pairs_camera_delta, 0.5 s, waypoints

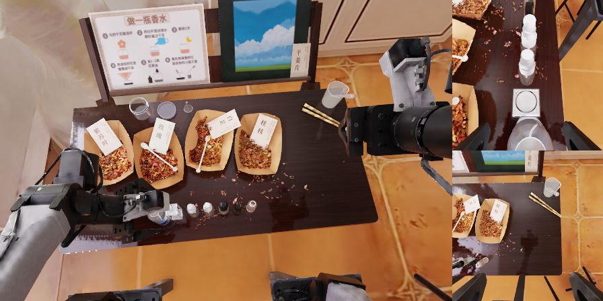R 235 -39 443, -5 -13 99, 100 -7 4, 92. L -152 137 617, 68 19 71, 12 92 -37, 79. Camera 701, 0 -36 -93

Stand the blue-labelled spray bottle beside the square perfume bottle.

R: position x=+0 y=+0 z=+0 rotation rx=+0.0 ry=+0.0 rz=-0.1 grip=+1 | L: position x=-54 y=-30 z=-61 rotation rx=-6.2 ry=-10.3 rz=-8.4 grip=+13
